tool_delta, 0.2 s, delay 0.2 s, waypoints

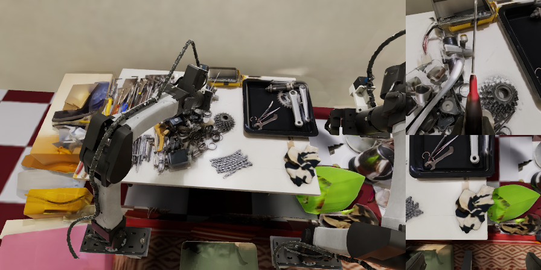R 391 537 373, 2 89 45, 100 1 -7, 93. L 11 679 599, 32 71 63, 93 -10 -36, 17. Camera 842, 1 84 54, 100 -1 0

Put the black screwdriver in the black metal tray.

R500500500 L510621548491511500483
